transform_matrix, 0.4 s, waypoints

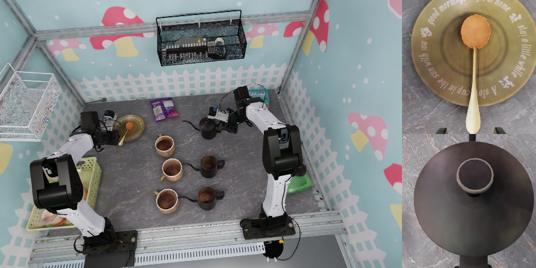R 427 -169 118, 22 53 -82, 96 -25 9, 17. L 440 321 93, 56 -12 -82, -24 -97 -1, 35. Camera -137 -48 933, 55 -3 -84, -8 -100 -2
right matrix: 0.160 0.963 0.218 0.427 0.807 -0.254 0.533 -0.169 0.568 0.091 -0.818 0.118; gripper: 0.017
left matrix: 0.794 -0.237 0.559 0.440 -0.202 -0.971 -0.125 0.321 0.573 -0.014 -0.819 0.093; gripper: 0.035

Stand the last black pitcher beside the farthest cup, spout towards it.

right matrix: 0.032 0.999 0.018 0.398 0.771 -0.036 0.636 -0.132 0.636 -0.006 -0.772 0.102; gripper: 0.000
left matrix: 0.794 -0.236 0.560 0.440 -0.201 -0.972 -0.124 0.321 0.573 -0.014 -0.819 0.093; gripper: 0.036
